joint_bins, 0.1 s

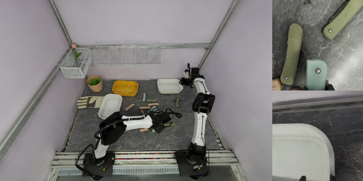R joints -13 149 140 -48 -19 -4, 624 -391 87, 58 19 -79, 1 -97 -23, 29. L joints -67 113 81 -35 -9 -16, 197 -103 63, 27 -29 -92, -76 -65 -2, 23. Camera -124 70 875, 64 -1 -77, -2 -100 1

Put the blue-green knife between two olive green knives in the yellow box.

134 123 126 116 126 108 99 140 125 126 129 128 130 0
